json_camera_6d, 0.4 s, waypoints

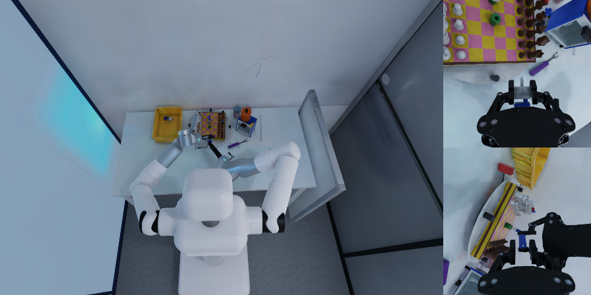R -60 -13 1367, -47 -58 67, -45 -50 -75, 21. L -70 -59 1391, 43 -7 90, 89 -16 -43, 23. Camera 1339, 1 -47 -88
{"right": {"position": [-0.060, -0.013, 1.367], "rotation": [-0.763, 0.646, 0.026, -0.445, -0.496, -0.746], "gripper": 0.021}, "left": {"position": [-0.070, -0.059, 1.391], "rotation": [-0.180, -0.984, 0.005, 0.887, -0.164, -0.432], "gripper": 0.023}}

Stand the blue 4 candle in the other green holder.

{"right": {"position": [-0.063, -0.019, 1.374], "rotation": [-0.765, 0.644, 0.024, -0.443, -0.498, -0.746], "gripper": 0.018}, "left": {"position": [-0.071, -0.059, 1.391], "rotation": [-0.179, -0.984, 0.004, 0.888, -0.163, -0.431], "gripper": 0.000}}
